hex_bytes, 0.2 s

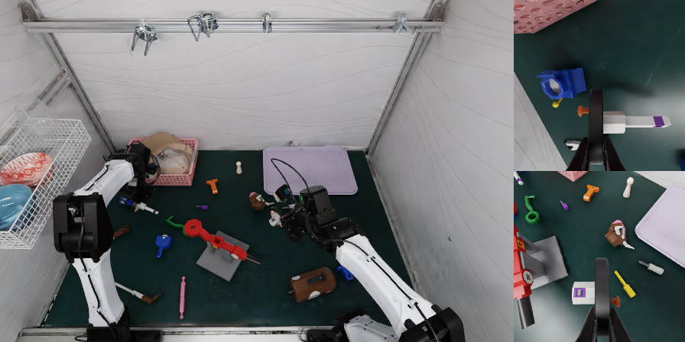R 84 713 417, -44 71 55, 77 -2 64, 12. L -426 810 554, -31 94 13, 90 34 -27, 12. Camera 900, 0 76 65, 100 0 0

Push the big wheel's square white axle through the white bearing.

800800800800800800FFF7198107DB81C70A5D1FFF
